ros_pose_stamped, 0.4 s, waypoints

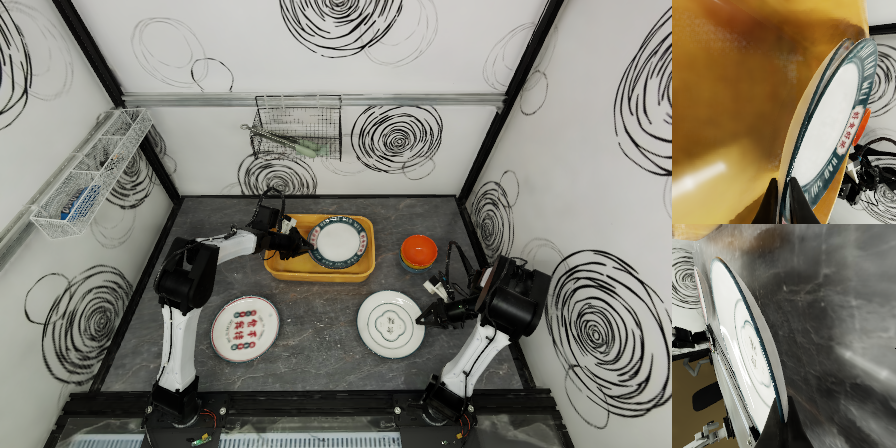R 221 -310 27, -1 81 -58, 8 -58 -81, 3. L 460 24 57, 22 -78 -58, 12 -57 81, 7. Camera -133 -57 883, 65 -1 -76, -1 -100 1
right_pose: {position: {x: 0.2208, y: -0.3099, z: 0.0270}, orientation: {x: -0.889, y: -0.038, z: -0.017, w: 0.455}}
right_gripper: {position: 0.0030}
left_pose: {position: {x: 0.4604, y: 0.0236, z: 0.0571}, orientation: {x: 0.884, y: 0.102, z: 0.070, w: 0.451}}
left_gripper: {position: 0.0068}

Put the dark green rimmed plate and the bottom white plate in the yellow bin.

right_pose: {position: {x: 0.2018, y: -0.3070, z: 0.0219}, orientation: {x: -0.888, y: -0.036, z: 0.028, w: 0.457}}
right_gripper: {position: 0.0000}
left_pose: {position: {x: 0.4486, y: 0.0234, z: 0.0345}, orientation: {x: 0.890, y: 0.111, z: 0.042, w: 0.441}}
left_gripper: {position: 0.0000}
